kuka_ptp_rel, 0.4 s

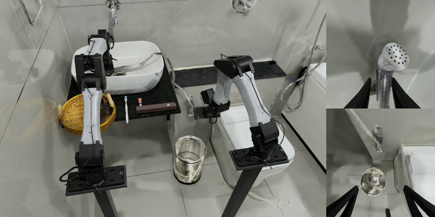R joints 15 143 50 39 9 12, 412 -228 -152, 60 -1 -80, 0 -100 0, 95. L joints -5 149 141 -59 -4 -102, 590 270 67, 39 4 -92, 91 13 39, 44. Camera -445 141 773, 71 -11 -70, -16 -99 0

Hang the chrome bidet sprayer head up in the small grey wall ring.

L: PTP_REL {A1 -0.05, A2 0.50, A3 0.55, A4 0.06, A5 -0.20, A6 0.18}
L: GRIP(0.0)
